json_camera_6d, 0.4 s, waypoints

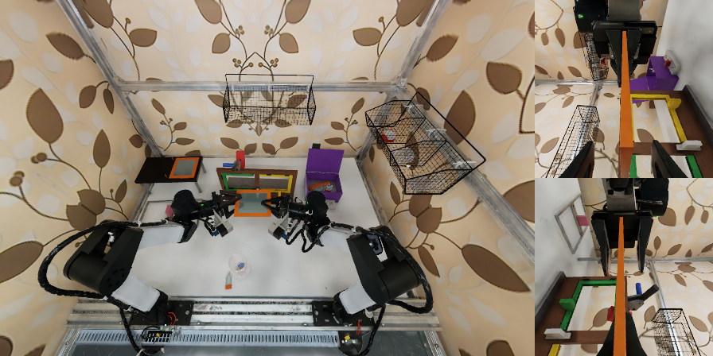R -10 94 701, -97 -19 18, -1 -63 -77, 4. L -102 85 708, 97 -20 17, -1 64 77, 49. Camera 801, 0 -63 -78
{"right": {"position": [-0.010, 0.094, 0.701], "rotation": [-0.262, 0.748, -0.610, -0.014, -0.635, -0.772], "gripper": 0.004}, "left": {"position": [-0.102, 0.085, 0.708], "rotation": [0.261, 0.746, -0.612, -0.006, 0.636, 0.772], "gripper": 0.049}}

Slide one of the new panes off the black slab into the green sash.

{"right": {"position": [0.010, 0.075, 0.669], "rotation": [-0.309, 0.659, -0.686, 0.022, -0.716, -0.698], "gripper": 0.000}, "left": {"position": [-0.141, 0.089, 0.709], "rotation": [0.298, 0.703, -0.645, 0.027, 0.670, 0.742], "gripper": 0.040}}
